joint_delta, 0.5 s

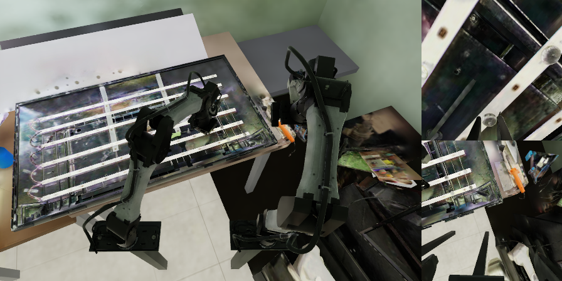R joints -12 78 99 -86 -5 -12, 273 -274 296, 43 0 -90, 2 -100 1, 92. L joints -31 134 111 -59 2 1, 415 -25 22, 10 -10 -99, -54 -84 3, 14. Camera -171 -22 881, 53 -3 -85, -1 -100 2

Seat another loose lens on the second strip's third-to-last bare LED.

L500500500505500500496
